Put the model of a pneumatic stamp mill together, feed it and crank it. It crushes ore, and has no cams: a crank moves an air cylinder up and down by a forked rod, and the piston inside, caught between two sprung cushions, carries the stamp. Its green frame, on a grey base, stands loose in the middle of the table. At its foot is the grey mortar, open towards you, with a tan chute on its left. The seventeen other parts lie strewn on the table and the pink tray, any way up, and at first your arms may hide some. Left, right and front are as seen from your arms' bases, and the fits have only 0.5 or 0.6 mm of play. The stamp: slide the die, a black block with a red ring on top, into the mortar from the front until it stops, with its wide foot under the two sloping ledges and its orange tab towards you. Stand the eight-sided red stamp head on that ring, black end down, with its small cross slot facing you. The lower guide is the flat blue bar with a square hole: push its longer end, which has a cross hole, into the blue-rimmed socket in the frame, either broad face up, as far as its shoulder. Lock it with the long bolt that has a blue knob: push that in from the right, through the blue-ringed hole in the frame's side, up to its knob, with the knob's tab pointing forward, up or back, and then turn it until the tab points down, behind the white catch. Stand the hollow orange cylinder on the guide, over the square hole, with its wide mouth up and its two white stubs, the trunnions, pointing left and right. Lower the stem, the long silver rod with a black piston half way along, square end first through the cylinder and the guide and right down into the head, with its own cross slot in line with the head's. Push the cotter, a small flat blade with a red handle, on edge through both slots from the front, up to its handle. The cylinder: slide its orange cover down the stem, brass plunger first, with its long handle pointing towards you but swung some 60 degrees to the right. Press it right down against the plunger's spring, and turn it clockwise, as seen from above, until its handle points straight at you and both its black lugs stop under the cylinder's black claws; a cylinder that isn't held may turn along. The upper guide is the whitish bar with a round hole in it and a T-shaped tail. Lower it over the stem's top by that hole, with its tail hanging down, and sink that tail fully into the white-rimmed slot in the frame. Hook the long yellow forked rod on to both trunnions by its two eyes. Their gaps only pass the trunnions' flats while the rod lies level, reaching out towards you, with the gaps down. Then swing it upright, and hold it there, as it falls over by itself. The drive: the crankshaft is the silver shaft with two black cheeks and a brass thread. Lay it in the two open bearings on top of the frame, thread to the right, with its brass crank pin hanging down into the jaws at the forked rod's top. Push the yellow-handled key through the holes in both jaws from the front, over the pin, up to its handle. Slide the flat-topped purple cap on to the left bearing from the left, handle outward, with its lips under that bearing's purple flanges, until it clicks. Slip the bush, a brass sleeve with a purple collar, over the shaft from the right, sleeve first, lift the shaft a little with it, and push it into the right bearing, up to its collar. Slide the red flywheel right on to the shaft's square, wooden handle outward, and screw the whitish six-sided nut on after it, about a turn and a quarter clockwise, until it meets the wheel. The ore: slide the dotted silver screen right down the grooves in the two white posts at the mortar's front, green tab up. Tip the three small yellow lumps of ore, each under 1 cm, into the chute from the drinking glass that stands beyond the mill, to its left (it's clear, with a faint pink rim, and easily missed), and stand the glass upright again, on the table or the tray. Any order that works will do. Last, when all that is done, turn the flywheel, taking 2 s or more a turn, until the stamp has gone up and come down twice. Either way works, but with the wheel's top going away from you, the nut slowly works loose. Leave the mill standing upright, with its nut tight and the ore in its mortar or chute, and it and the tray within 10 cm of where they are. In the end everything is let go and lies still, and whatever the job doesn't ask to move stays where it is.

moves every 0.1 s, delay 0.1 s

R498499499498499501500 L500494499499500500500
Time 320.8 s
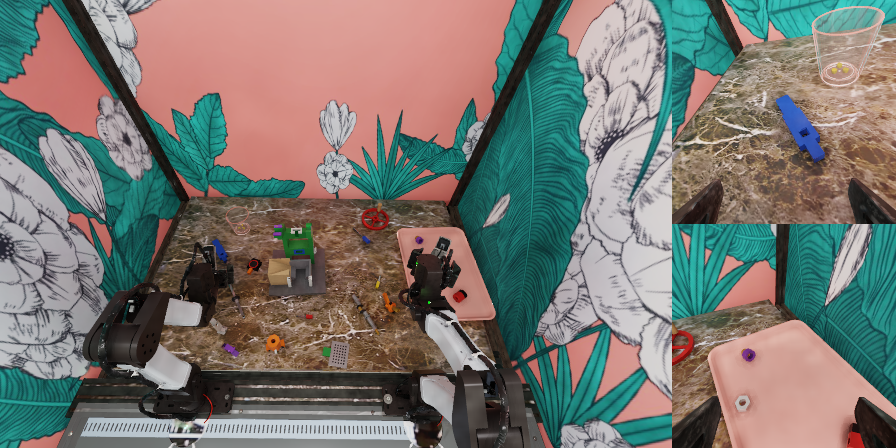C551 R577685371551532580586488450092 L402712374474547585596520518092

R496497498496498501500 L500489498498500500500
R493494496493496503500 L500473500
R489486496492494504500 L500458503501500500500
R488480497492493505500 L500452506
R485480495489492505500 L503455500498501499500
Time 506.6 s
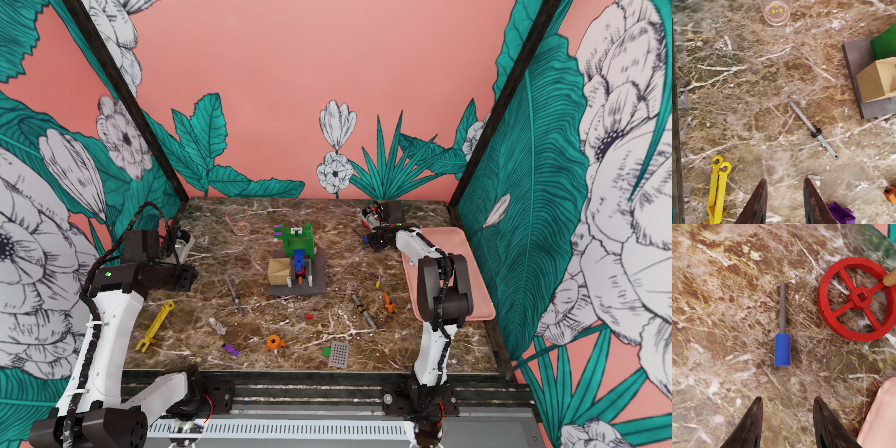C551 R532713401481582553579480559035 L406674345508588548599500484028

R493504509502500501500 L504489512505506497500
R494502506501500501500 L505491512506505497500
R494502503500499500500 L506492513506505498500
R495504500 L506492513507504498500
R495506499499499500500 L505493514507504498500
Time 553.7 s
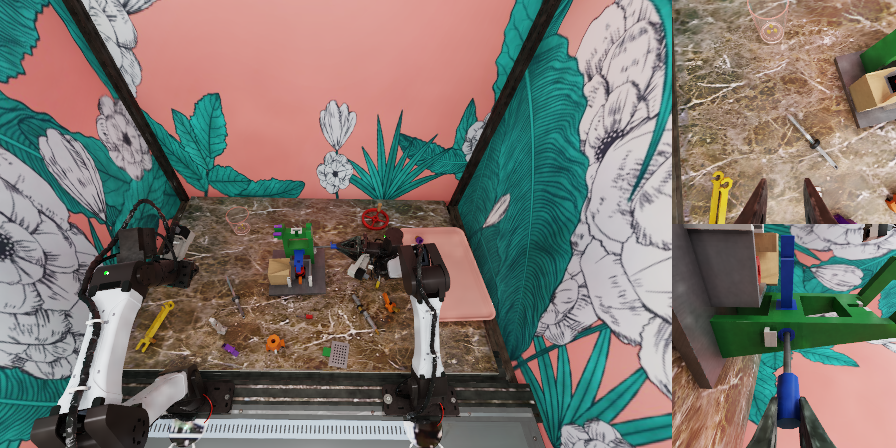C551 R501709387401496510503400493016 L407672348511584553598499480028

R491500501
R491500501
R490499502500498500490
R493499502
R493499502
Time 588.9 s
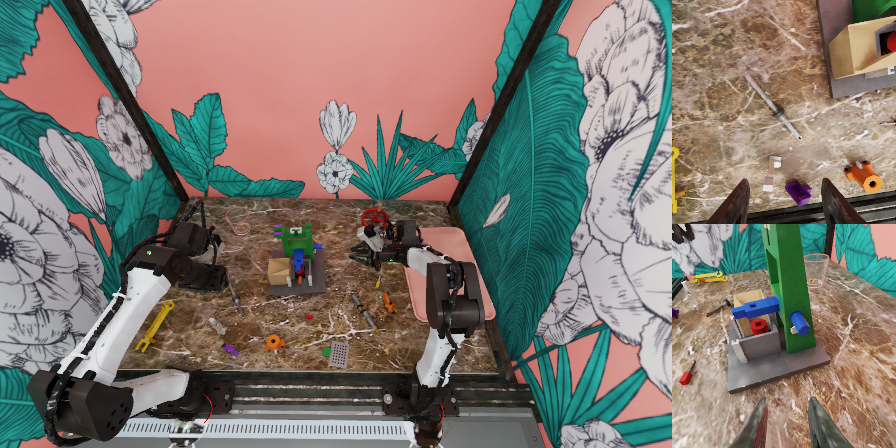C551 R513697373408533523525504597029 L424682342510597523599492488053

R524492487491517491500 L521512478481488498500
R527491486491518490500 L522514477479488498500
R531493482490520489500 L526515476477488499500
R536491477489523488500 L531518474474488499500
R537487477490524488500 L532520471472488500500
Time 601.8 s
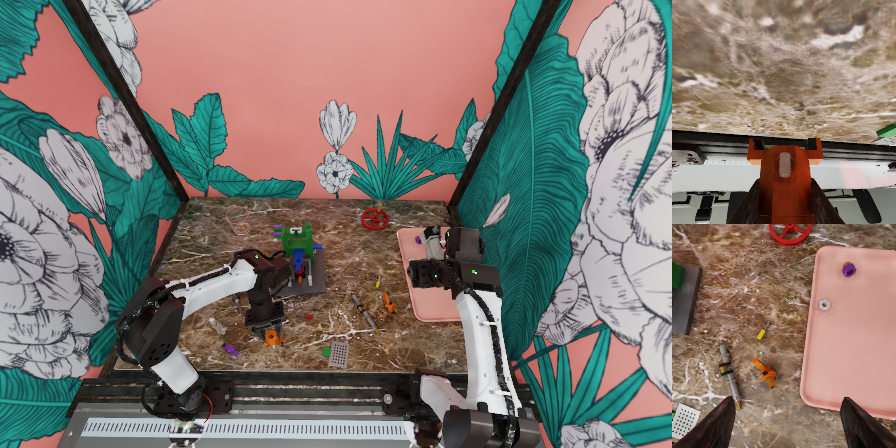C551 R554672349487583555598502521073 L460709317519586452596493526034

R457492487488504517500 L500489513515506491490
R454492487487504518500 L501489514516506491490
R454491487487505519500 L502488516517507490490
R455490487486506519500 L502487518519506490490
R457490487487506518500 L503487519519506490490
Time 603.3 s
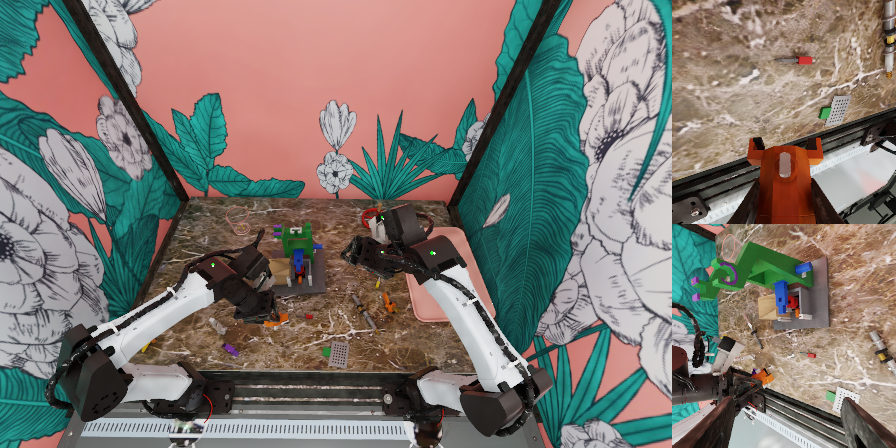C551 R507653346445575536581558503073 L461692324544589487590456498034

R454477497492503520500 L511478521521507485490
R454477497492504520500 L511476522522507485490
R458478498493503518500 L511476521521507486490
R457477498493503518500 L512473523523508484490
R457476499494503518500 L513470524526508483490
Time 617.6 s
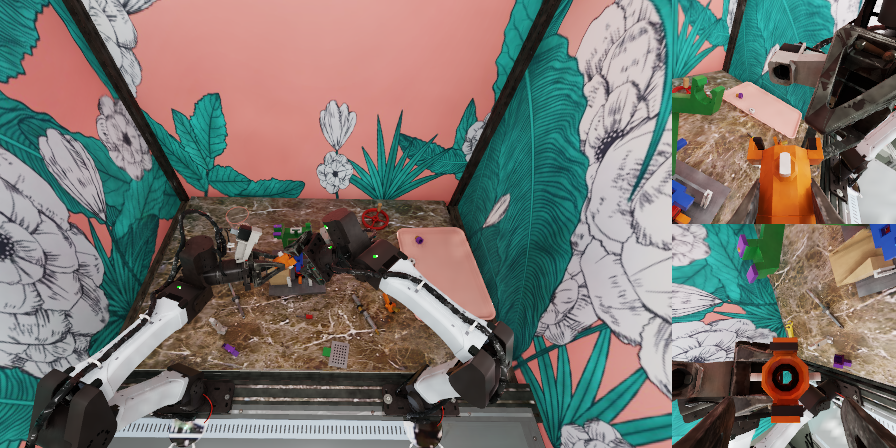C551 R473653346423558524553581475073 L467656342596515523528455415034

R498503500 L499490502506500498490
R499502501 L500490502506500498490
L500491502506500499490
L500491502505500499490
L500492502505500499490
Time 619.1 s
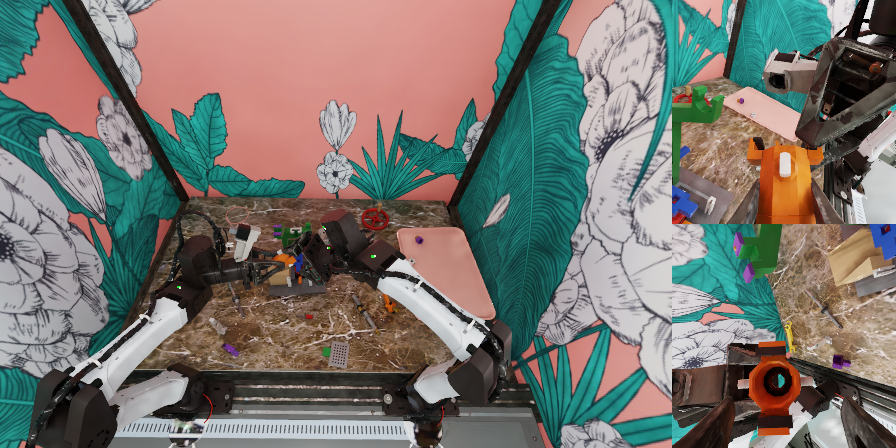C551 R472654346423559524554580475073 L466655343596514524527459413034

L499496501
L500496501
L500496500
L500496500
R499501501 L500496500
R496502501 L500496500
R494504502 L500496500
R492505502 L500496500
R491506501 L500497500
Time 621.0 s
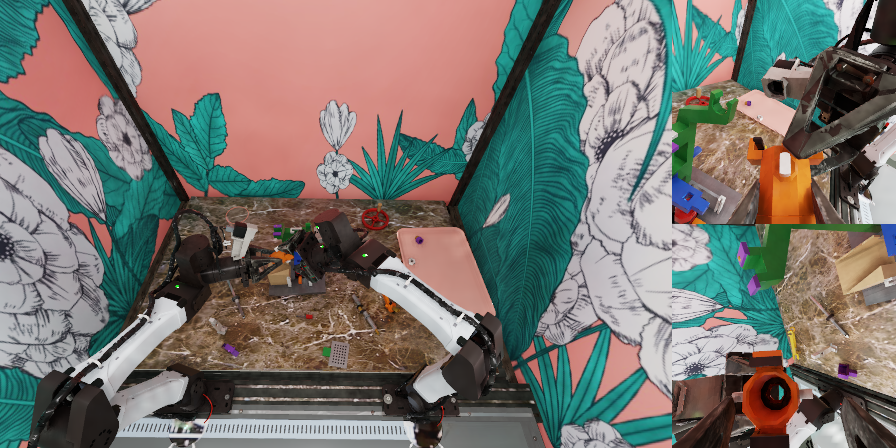C551 R468655349423558527553582476073 L465654345595513528531460414034

R492509494497498499500 L506497493501504499490
R493509494497498499500 L506496493501504499490
R493509494497498499500 L506497493501504499490
R493509494498497499500 L506496492501504499490
R493509494498497499500 L506497492501504499490
R493509494498497499500 L506497493501504499490
R493509494498497499500 L506496492501504499490
R493509494498497499500 L506496492501504499490
R493509494498497499500 L506496492501504499490
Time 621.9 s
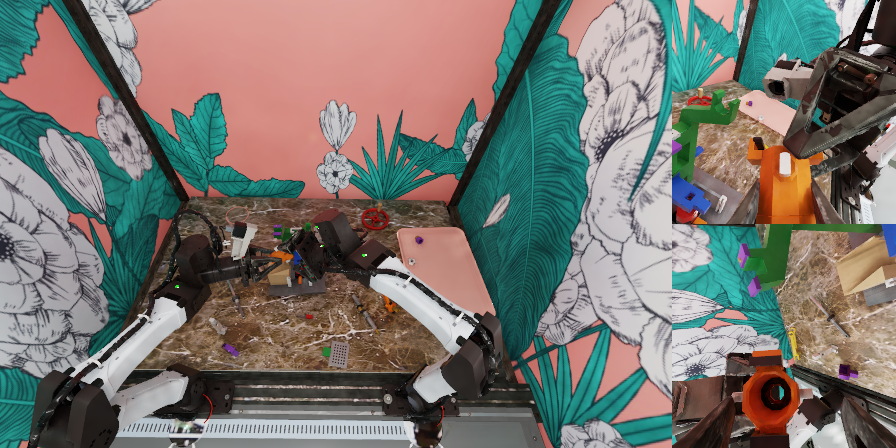C551 R468655350423558527552582476073 L464655345595514529532460414034

R494508493498497499500 L506496492501505499490
R495508493497497499500 L507495491501505499490
R495507492497497499500 L508495490501506499490
R495507492497497499500 L508494490502506499490
R496506492498497499500 L508494490502506498490
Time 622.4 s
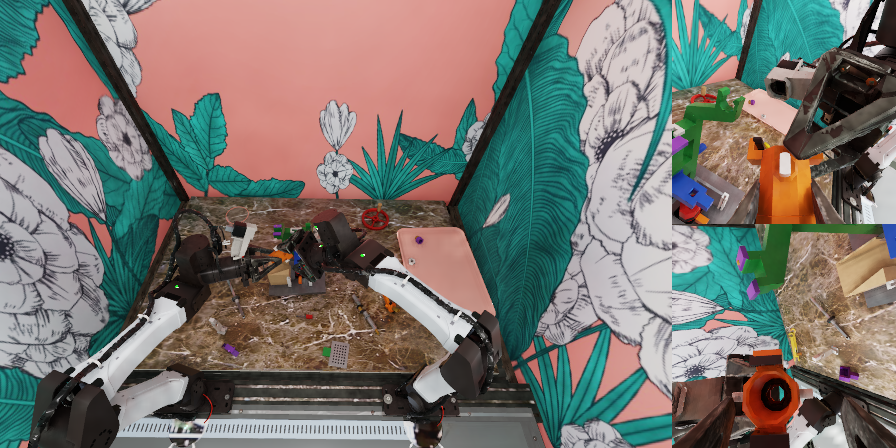C551 R468656350423558527552582475073 L464655346594515530533459415034

R496506492498497499500 L508493490502506498490
R496506492498497499500 L508493490502506498490
R496505492498497499500 L508493490503506498490
R496505492498497499500 L508493490503506498490
R496505492498497499500 L508493490503506498490
R496505492498497499500 L508493490503506498490
R496506492498497499500 L508493490503506498490
R496506492498497499500 L508493490503506498490
R496505492498497499500 L508493490503506498490
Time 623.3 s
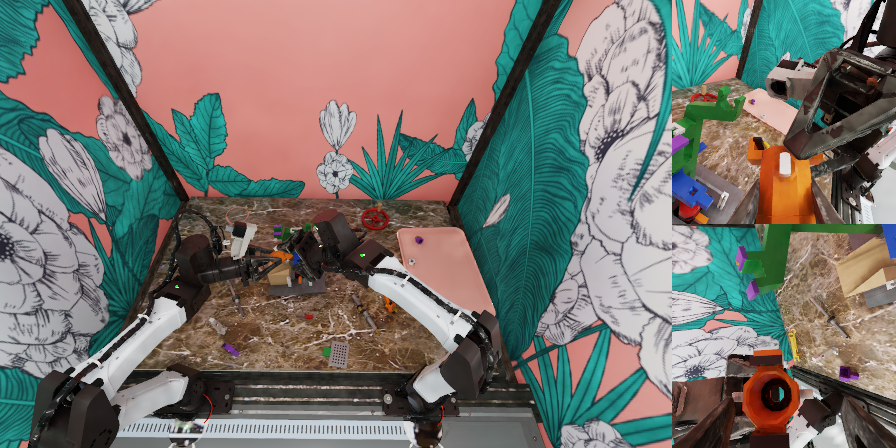C551 R468656350423558527552582475073 L464655346594515530533458416034

R496505492498497499500 L508493490503506499490
R496506492498497499500 L508493490503506499490
R496506492498497499500 L507493490503506499490
R496506492498497499500 L508493490503506499490
R496505492498497499500 L508493490503506499490
R496506492498497499500 L508494490503506499490
R496506491498497499500 L507493490503506499490
R496506492498497499500 L507493490503506499490
R496505492498497499500 L507493490503506499490
R496505492498497499500 L508493490503506499490
R496506492498497499500 L508493490503506499490
R496505492498497499500 L507494490503506499490
R496505492498497499500 L507494490503506499490
R496506492498497499500 L508493490503506499490
R496506492498497499500 L508493490503506499490
R496505492498497499500 L507493490503506499490
R496505491498497499500 L507493490503506499490
R496506492498497499500 L507493490503506499490
R496505492498497499500 L508493490503506499490
R496505492498497499500 L508494490503506499490
R496505492498497499500 L507493490503506499490
R496506492498497499500 L508493490503506499490
R496505492498497499500 L508493490503506499490
R496505492498497499500 L507493490503506499490
R496506492498497499500 L507493490503506499490
R496506492498497499500 L508493490503506499490
R496505492498497499500 L508493490503506499490
R496506492498497499500 L507494490503506499490
R496505492498497499500 L507493490503506499490
R496505492498497499500 L507493490503506499490
R496505492498497499500 L508493490503506499490
R496506492498497499500 L508493490503506499490
R500503490497497498500 L507494490503506499490
R504501488497497498500 L508493490503506499490
R507498488498497499500 L508494490503506499490
R509496487498497499500 L507493490503506499490
R512494487498497499500 L507493491503506499490
R515491487498497499500 L505493492503505499490
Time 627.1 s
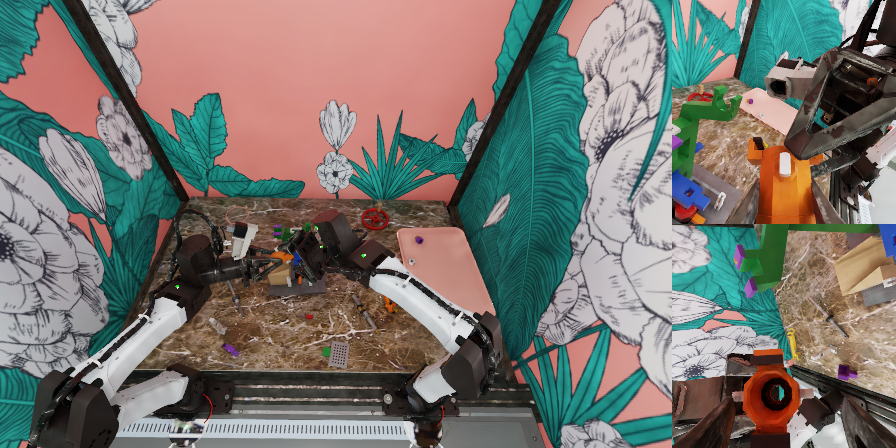C551 R468656350423558527553581475073 L465655345595515529532458415034

R517489487498497499500 L504494494503504499490
R520487488 L503494496503503499490
R520487491 L502494498503502499490
R519486493 L500495500
R517487495 L499497501
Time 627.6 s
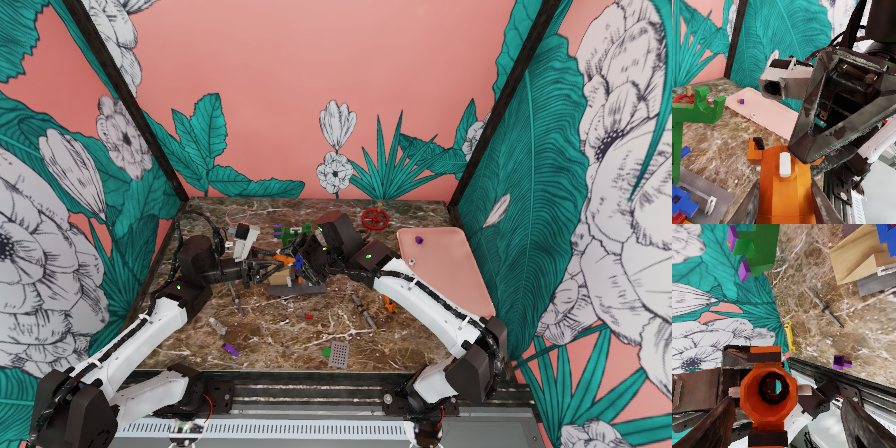C551 R470655346423559522554580475073 L466654343596513524527458413034

R515487497 L499498503
R514486498 L498499503
R514486499 L498499503
R514486499 L498499503
R514486499 L498499503
R514486499 L498499503
R514486499 L498499503
R514486499 L498499503
R513486499 L498499503
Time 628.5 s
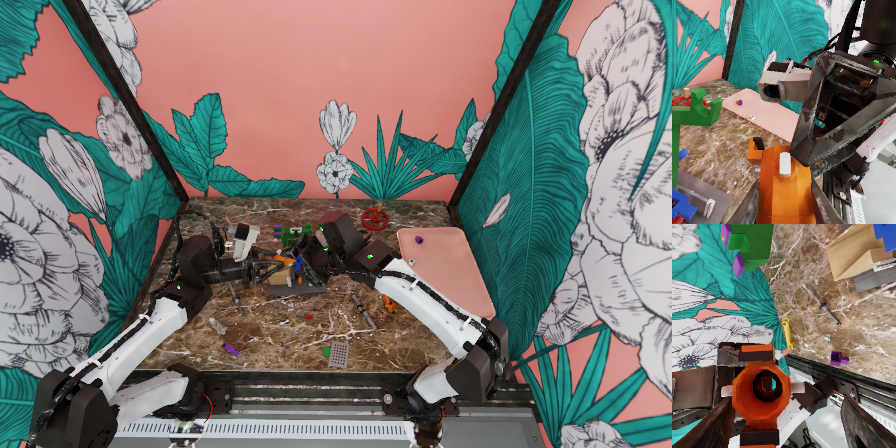C551 R471656345423560521555580475073 L466654342597512523526459413034

R512486500502502501500 L498499503
R508487501502502501500 L499500503
R506489502 L499501502
R505490502 L499502502
R505490502 L499502502
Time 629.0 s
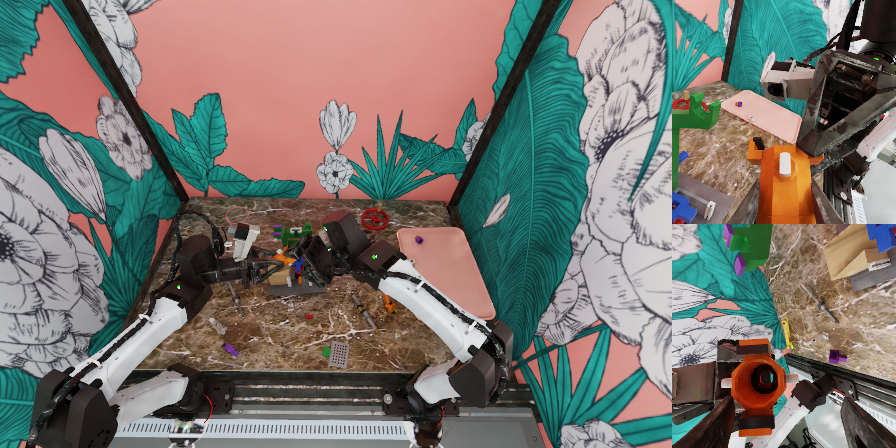C551 R473655344423560521555579475073 L466653342597512523526460412034

R505490502 L499501502
R505490502 L499501502
R505490502 L499501502
R504491502502502501500 L499502502
R503492503503501501500 L499502502
R501494503 L500502501
R500496503 L500502501
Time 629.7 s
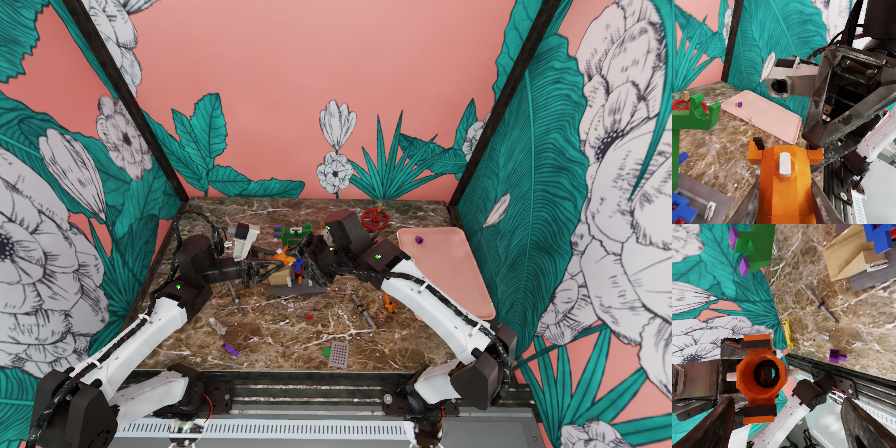C551 R474653344423560522555580475073 L466653342597512523526460412034

R499497503 L499502501
R499497502 L499502502
R499497503 L499502501
R499497503 L500502501
R499497502 L500503501
R499497502 L499503501
R499497503 L499503501
R499497503 L499503501
R499497502 L500503501
R499497502 L499503501
R499497503 L499502501
R499497503 L499503501
R499497502 L500503501
R499497502 L500503501
R499497503 L500503501
R499497503 L499503501
R499497502 L499503501
R499497503 L499503501
R499497503 L500503501
R499497502 L500503501
R499497503 L500502500
R499497503 L499503500
R499497502 L499503500
R499497502 L500503500
R499497503 L500503500
R499497503 L500502500
R499497503 L499502500
R499497503 L500503500
R499497503 L500503500
R499498502 L500502500
R499498502 L500503500
R499498502 L499503500
R499499502 L500502500
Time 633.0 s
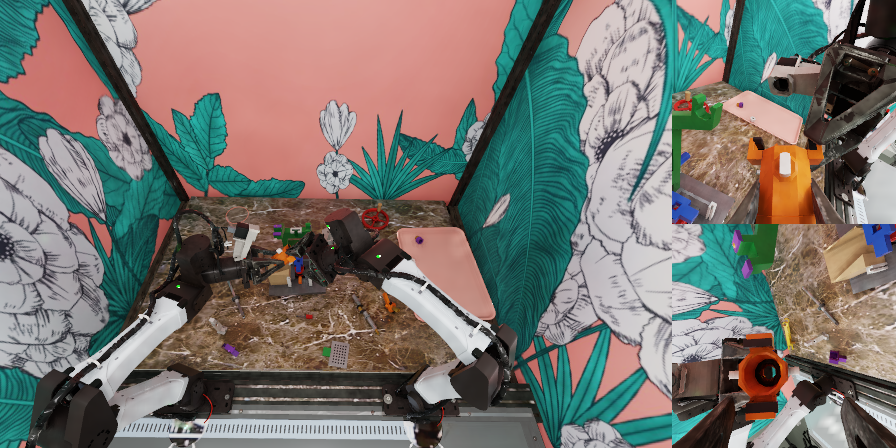C551 R474653345423560522555580475073 L466653343596512524526461412034

R499498501 L500502500
R498496502503501501500 L500503500
R498493503505501500500 L499503500
R497490503507501499500 L499503500
R497486504509501499500 L500503500
R497489502508500499500 L500502500
R496494500506499499500 L500503500
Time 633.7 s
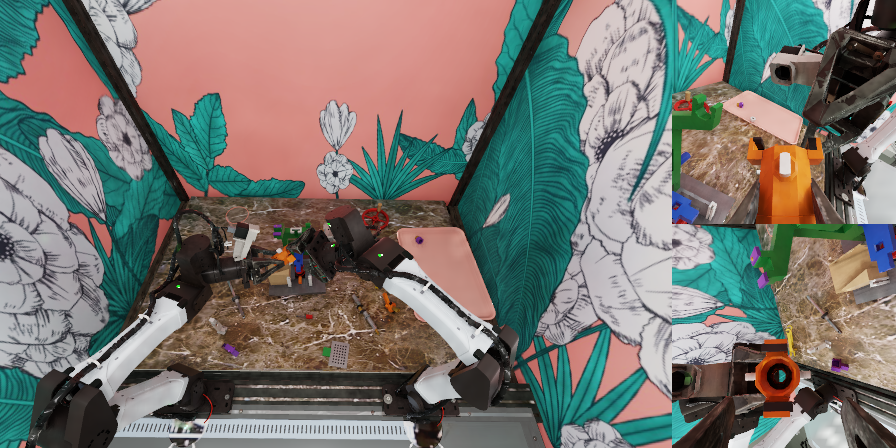C551 R475649347424559528555581479073 L466653343596512524526461412034

R496499498503499499500 L500502500
R496499497 L500503500
R496499496 L500502500
R496499496 L499503500
R496499496 L499502500
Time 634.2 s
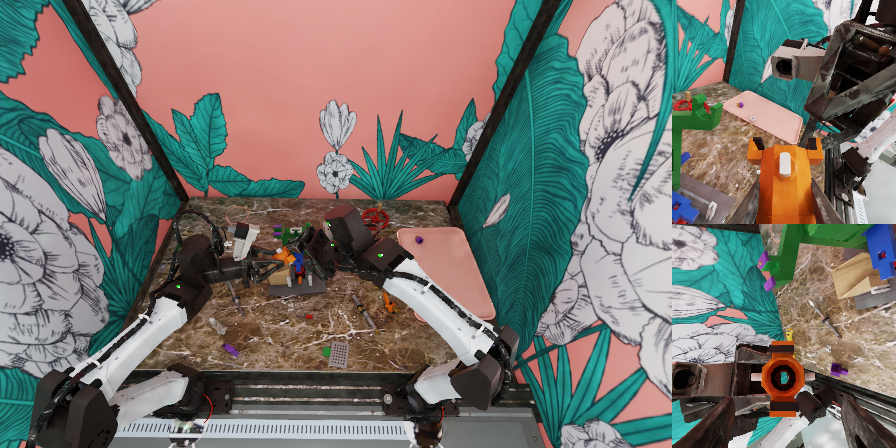C551 R475649347425559530556581481073 L466653343596512524526461412034

R496499496 L500503500
R496499496 L500503500
R496499497 L500502500
R497499498 L500503500
L500502500
L500502500
L500503500
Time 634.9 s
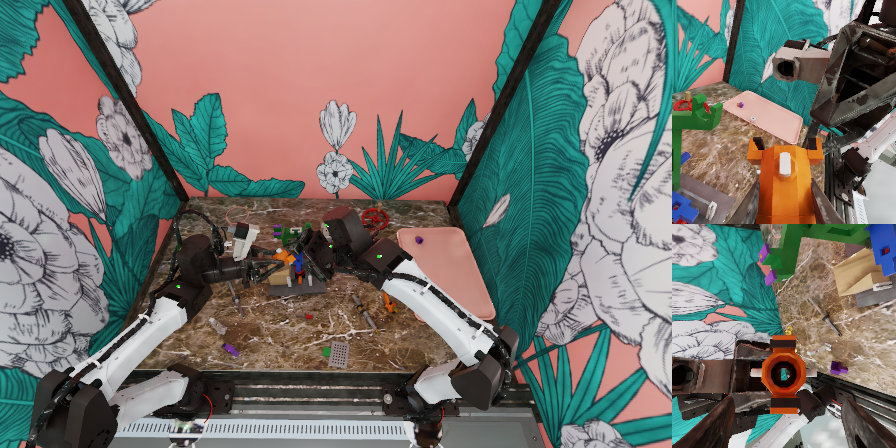C551 R474649346425559529556581482073 L466653343596512524526461412034

L500503500
R497500501 L499502500
R496501502 L499502500
R495502503 L500503500
R495503503 L500503500
R495503504 L500503500
R496504503 L500503500
R496504503 L500503500
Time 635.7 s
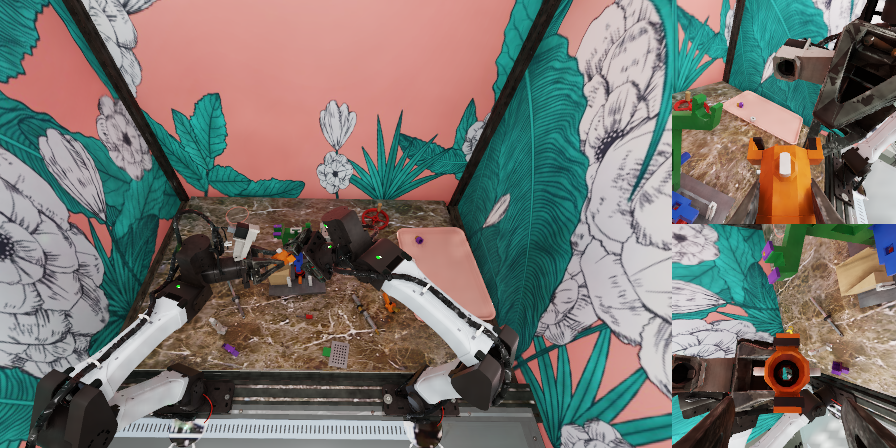C551 R473648346424558529556581483073 L466653343596512524526461412034

R497505503 L500503500
R497505503 L499503500
R497505503 L499502500
R497505504 L500502500
R497505504 L500502500
R497505503 L500502500
R497506503 L500502500
R497506503 L500502499
R497506503 L500503500
R498506503 L500502500
R498506503 L500503500
R498506503 L500502500
R498506503 L500502500
R498506503 L500502500
R498506502 L500503500
R498505502 L500502500
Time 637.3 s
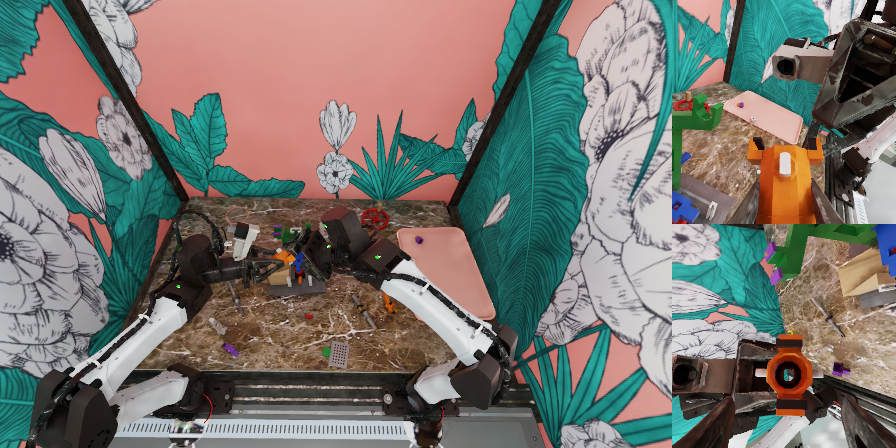C551 R473648346424558530556581483073 L466653343596512524527461412034

R499503501 L499502500
R500502501 L500502500
R500503500 L500502500
R500503500 L500502499
R500503500 L500502500
R500503500 L500502500
R500503500 L500502500
R500503500 L500502500
R500503500 L500502500
R500503500 L500502500
R500503500 L499502500
R500503500 L500502500
R500502500
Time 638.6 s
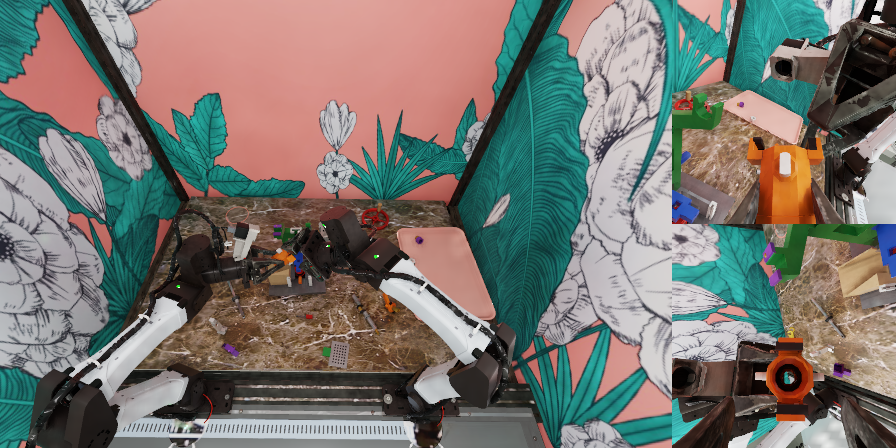C551 R472649346424558530555581483073 L466653343596512524527460412034

R500502500
R501502500
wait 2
R499503501
R497505501
R494507503
R492508503
R491509503
R491508502
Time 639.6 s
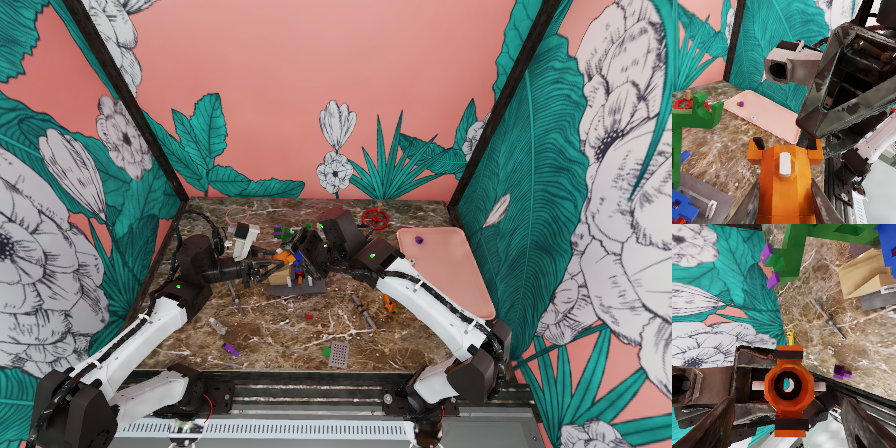C551 R471650348424558529556581482073 L466653343596512524527460412034

R494505501
R494504502
R494505502
R494505502
R494506501
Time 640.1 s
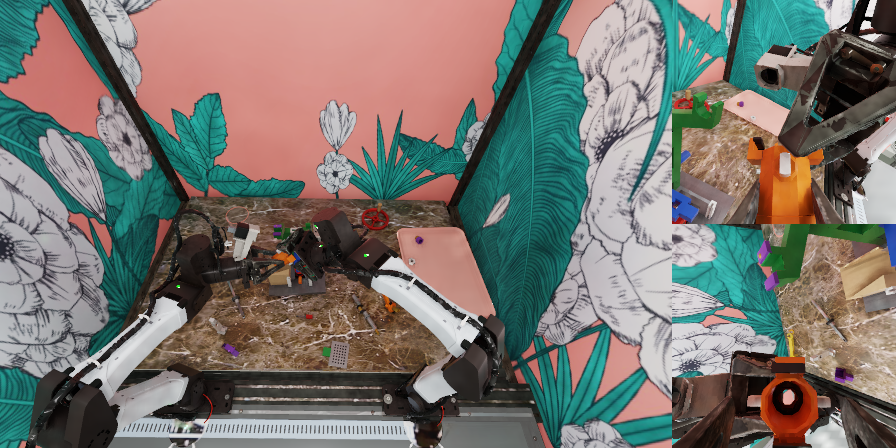C551 R468652349424558529556581482073 L466653343596512524527460412034

R495505501
R496504501
R497503500
R499502499
R499502499
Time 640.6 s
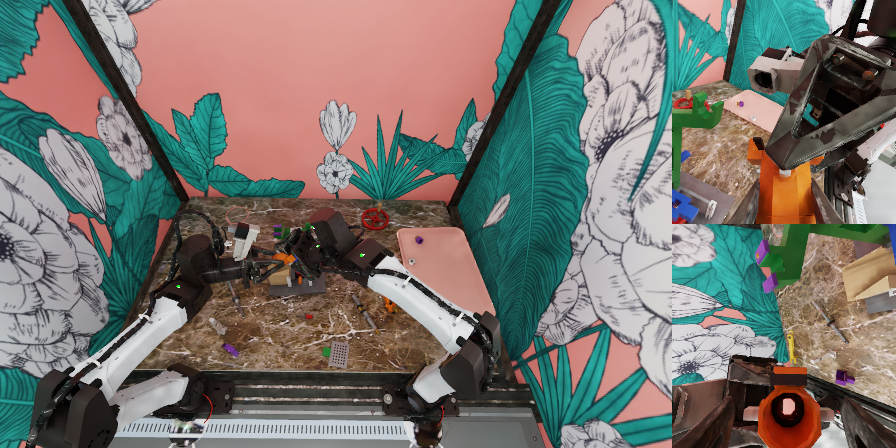C551 R467653349424558530556581482073 L466653343596512524527460412034

R499502499
R499502499
R500502499
R500502499
R500502499
R500502499
R500502499
R500502499
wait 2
R500500499500500500460
R500500499500500500460
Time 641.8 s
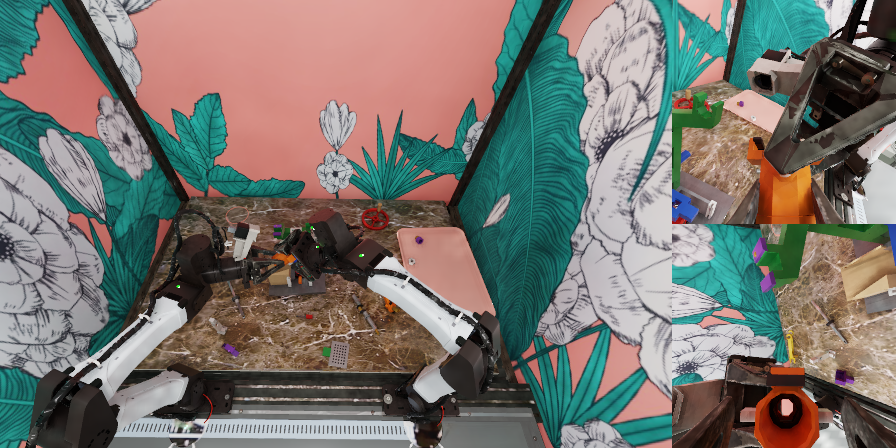C551 R467654349424558529556581482064 L466653343596512524527460412034

R500499499500500500460
R500500499500500500460
R500500499500500500460
R500500500500500500460
hold
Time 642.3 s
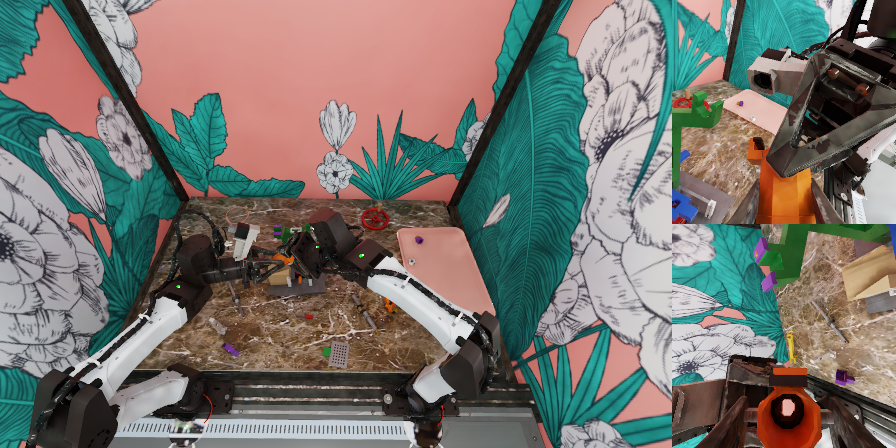C551 R466654349424558529556581482054 L466653343596512524527460412034

hold
hold
hold
L499500500500500500515
L499500500500500500515
L500500500500500500514
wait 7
L494502496499500501500
L488503492498500502500
L482503490
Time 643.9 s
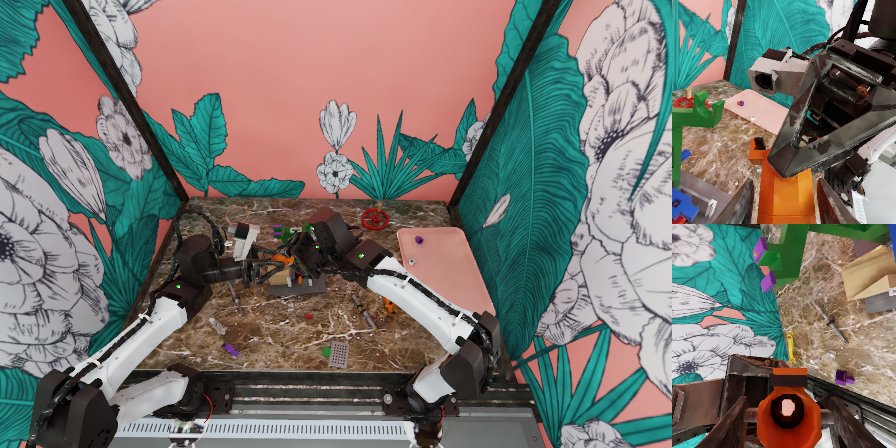C551 R466654349424558529556581482054 L466654343596513525528459413047

L479501486499502501500
R501499500501501498490 L478499484500504500500
R501498500502502495490 L477500483499504500500
R500501504506504490490 L473499487499499505500
R500503509510505486490 L470498491499495509500
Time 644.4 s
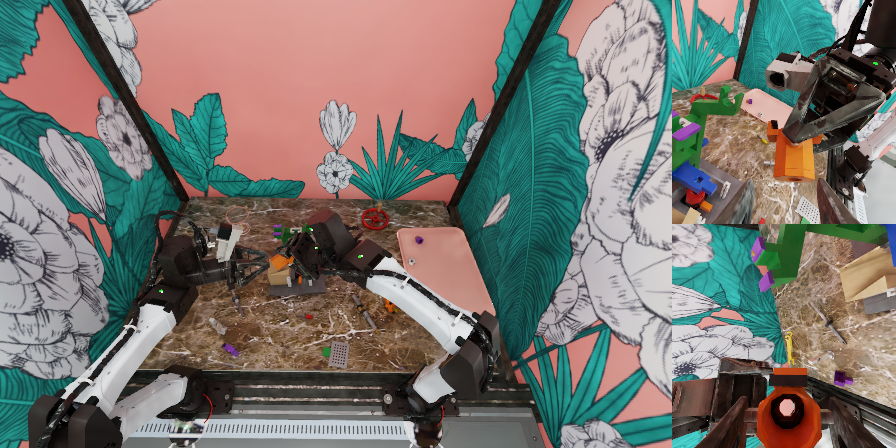C551 R466655349426560530557580482054 L456653342595514529532459414047

R502507514513505481490 L468502495496491514500
R506512517515505478490 L467506496495489517500
R509515518516505475490 L467518497490487519500
R512517518516504474490 L465528498486486520500
R513515517516502473490 L463529498486485521500
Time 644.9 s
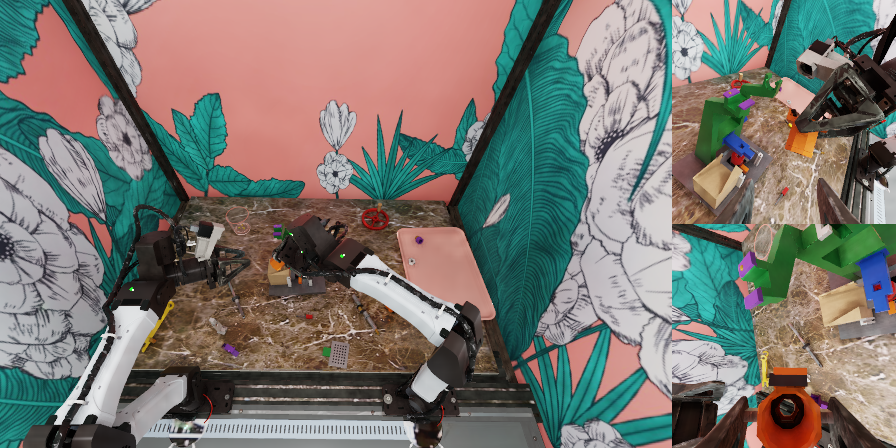C551 R464661352442570542573567490054 L444653343585531543552463423047

R514513517516501473490 L461527499486484521500
R515511516515501473490 L461523498488484521500
R515510515515500473490 L461519497489484521500
R515509514515500472490 L460519498489484521500
R516509513514499472490 L460519498489484521500
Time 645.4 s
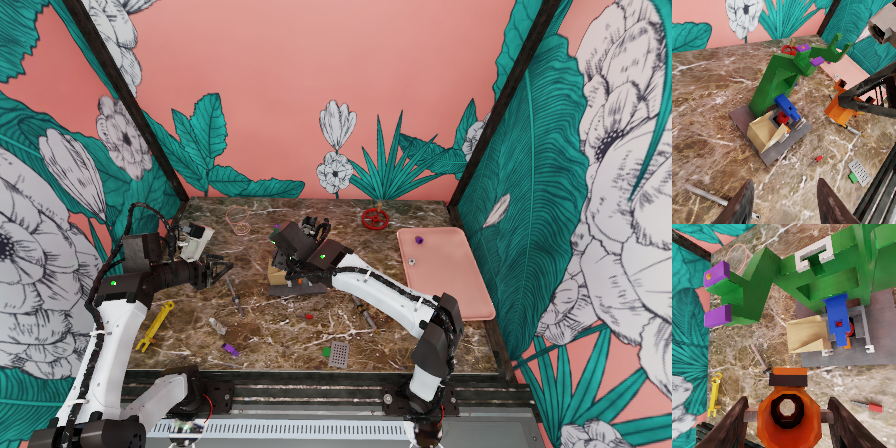C551 R465669356464576554590543500054 L430661345564556553576469443047

R516507512514499472490 L460519498488484520500
R517506511513499472490 L460519497488483520500
R516503511512499474490 L460516498489483519500
R515501510511499476490 L461514498489483518500
R514501511510500479490 L465511498491485516500
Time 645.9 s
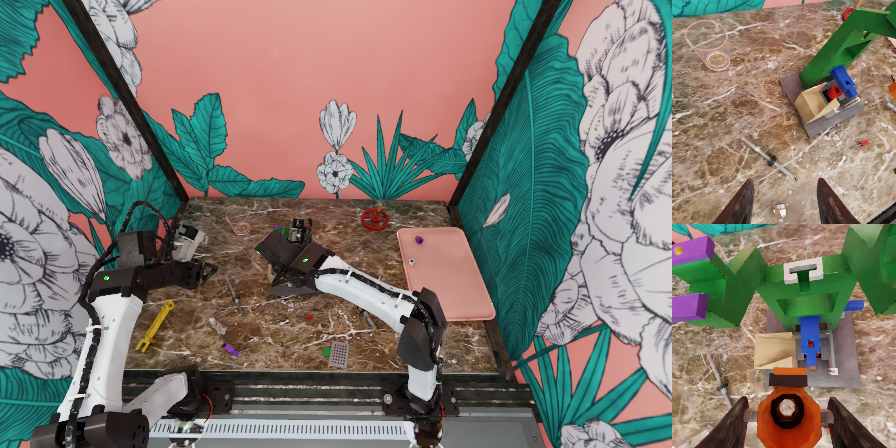C551 R466676359484576563599514508054 L418668347537575555591482463047

R512500512510500482490 L468509498492486515500
R511506515508501486490 L475506498494488512500
R511511518506501489490 L479504500496490510500
R508512520504502492490 L485501500497493508500
R508515520502502494490 L488499501499495506500
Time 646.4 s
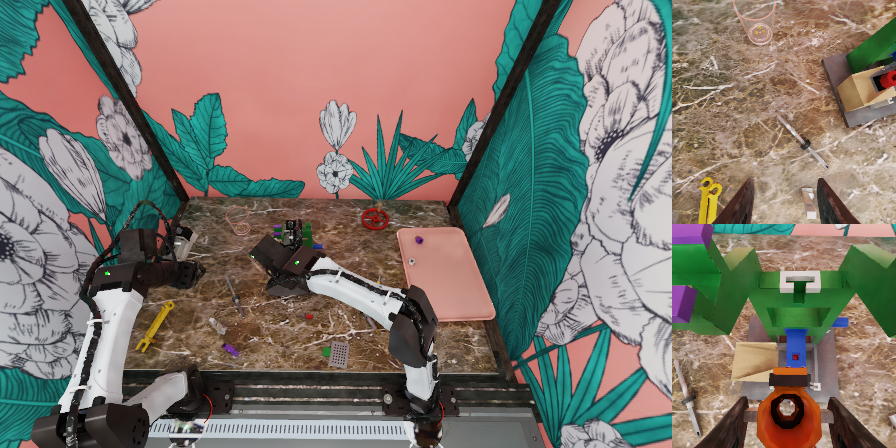C551 R466679362493572569599499512054 L409673348516584552597495478047

R508516521502502495490 L493497501500496504500
R509513522502503496490 L496496501
R509513521502502496490 L499495501
R507514520501502496490 L500495501501500500500
R507512516501502497490 L501494501
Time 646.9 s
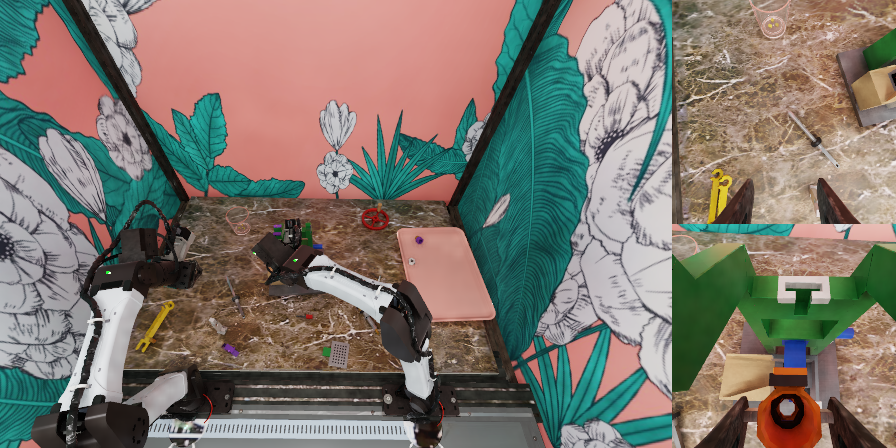C551 R466684368495571570599496512054 L406674348510585551598499481047

R507512514500502497490 L501494501
R508510512500502497490 L502494501
R508510512500502497490 L502494501
R508511512499502497490 L502494501502501499500
R508510509 L502494501
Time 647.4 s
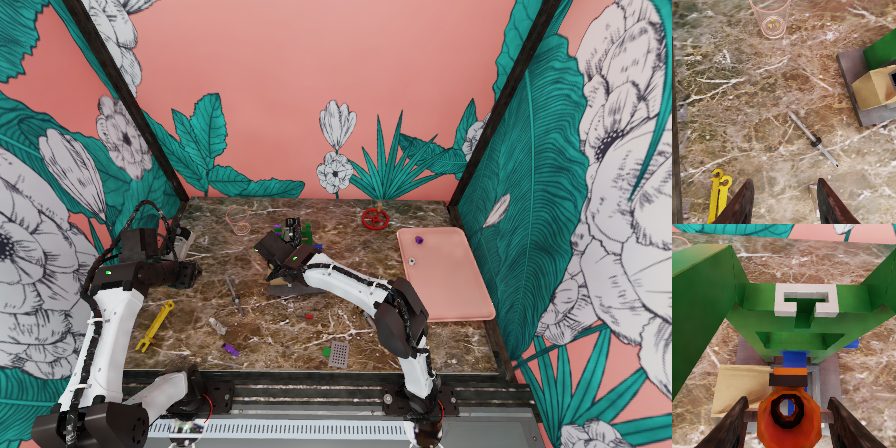C551 R466687371495570571599495511054 L406674348510585551598499481047

R508510509 L502494501
R507510509 L502494501
R507508508 L501494501
R507508507 L502494501
R507507505 L502494501
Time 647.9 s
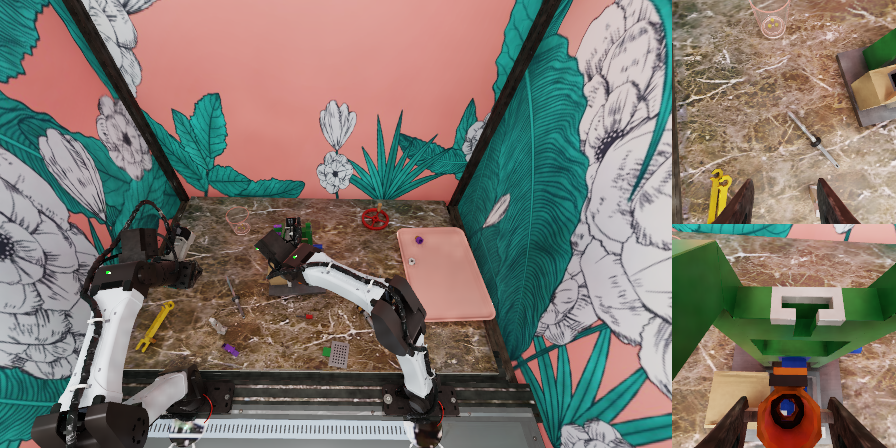C551 R466689373496570571599495511054 L407674348511585551598499481047

R507506504 L502494501
R508505504 L502494501
R508505504 L502494501
R507505503 L502494501
R506505502 L501494501
R506504502 L501495500
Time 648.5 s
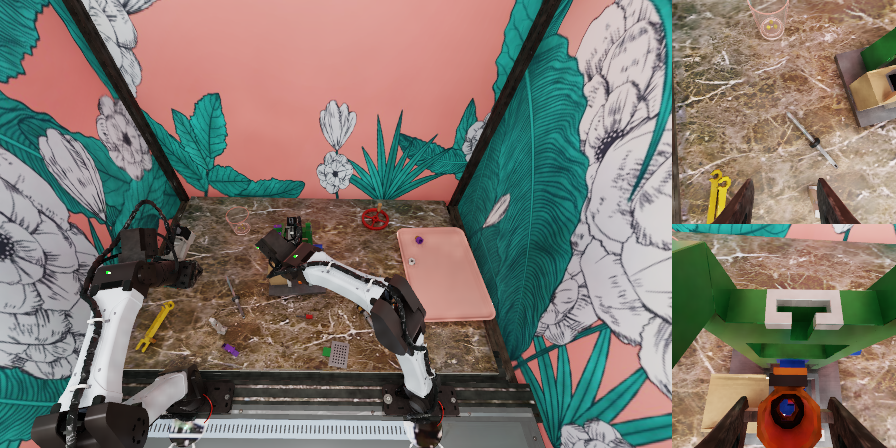C551 R466689374496570571599495510054 L407673348511585552598499481047

R506504502 L500497499
R506504502
R506504502
R506504502
R505504501
R504503500
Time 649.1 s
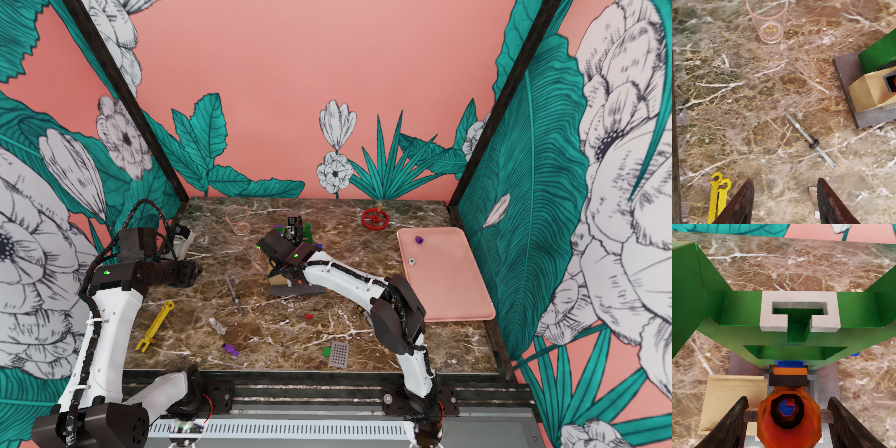C551 R467690375497570571599494510054 L407672348512584552598499480047

R502503499
R502502498
R502502498
R502502498
R502501499
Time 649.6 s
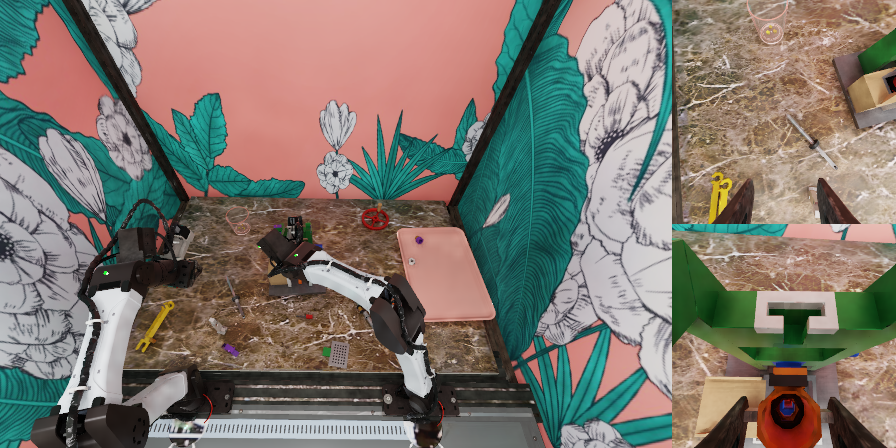C551 R467690375497571571599494510054 L407672348512584553598499480047

R502502498
R502501498
R502501498
R502501498
R502501498
R502501499
R502501499
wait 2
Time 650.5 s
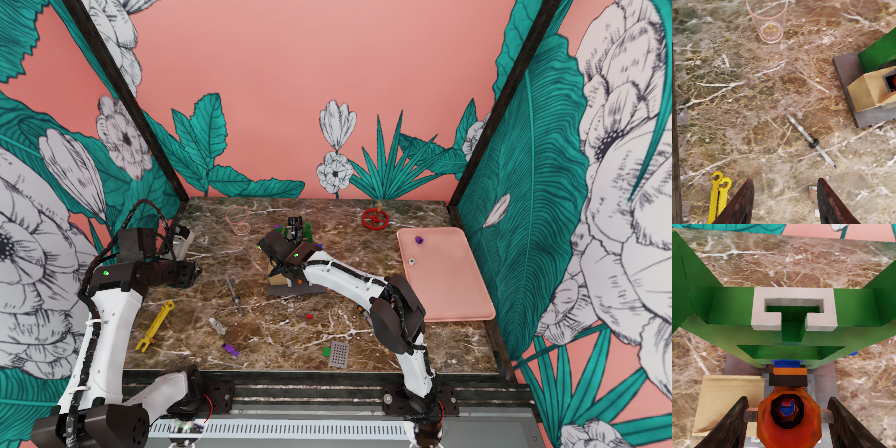C551 R467691375498571570599493510054 L407672348512584553598499480047

hold
R501501500
R500503500
R500505500
R500506500
R500508500
R499507501
R498507502
R497506502502499501490
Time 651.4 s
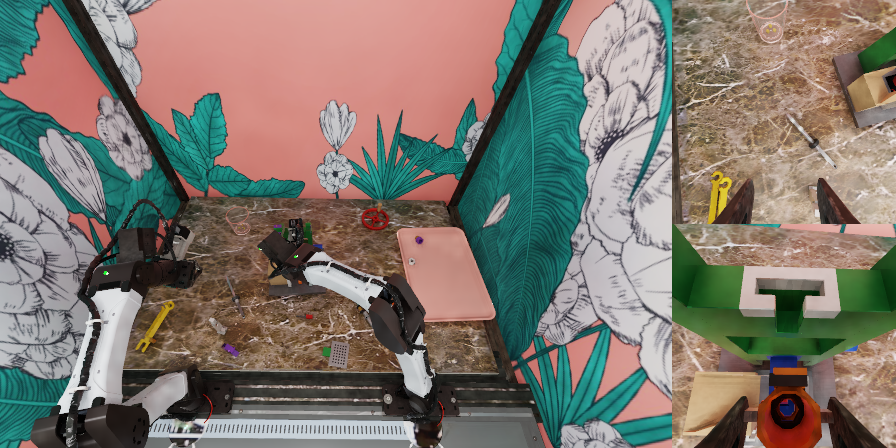C551 R468693374499572570599492510054 L407672348512584553598499480047

R497505502
R497505502
R496502503
R496501503502500502490
R497501503
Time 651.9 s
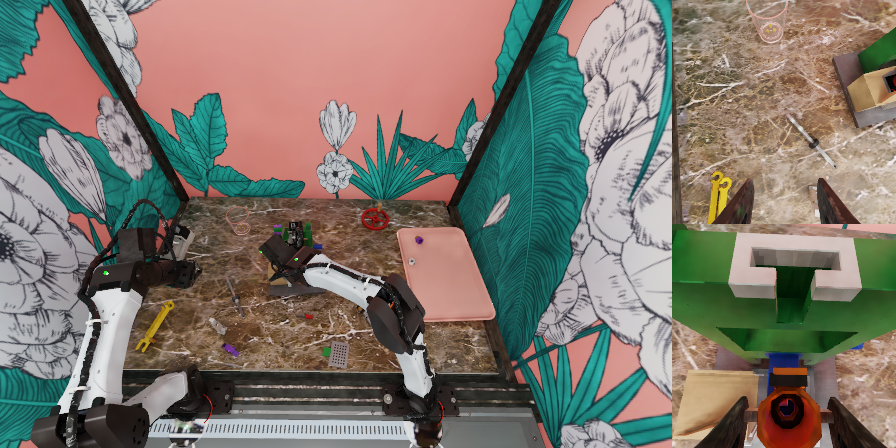C551 R468696374499572570599491511054 L407672348512584553598499480047

R497500503
R498500502
R498500502
R498500502
R498500502
R498500502
R498500502
R498500502
R498500502
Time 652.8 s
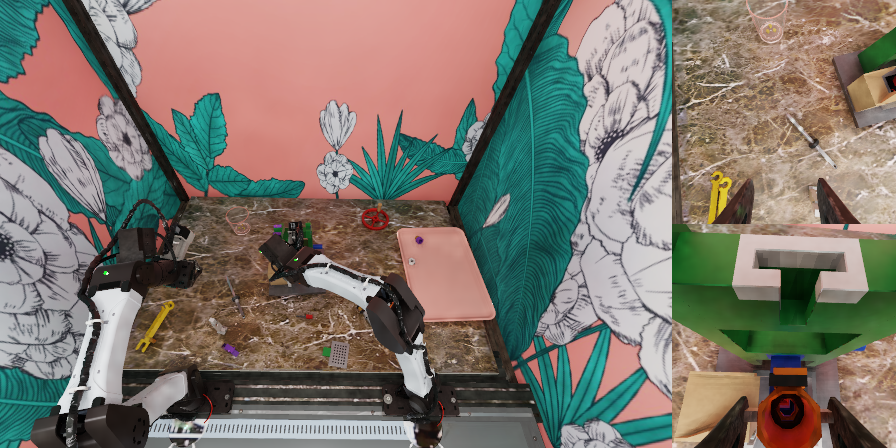C551 R468696374499571570599492511054 L407672348512584553598499480047

hold
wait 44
R500501500
hold
R500502500
R500502501
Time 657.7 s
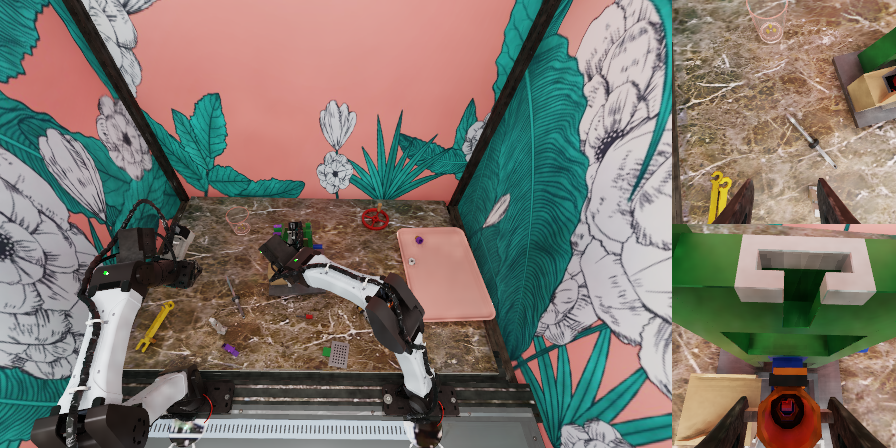C551 R467696375498571570599492510054 L407672348512584553598499480047

hold
hold
hold
hold
hold
R499500500500500500515
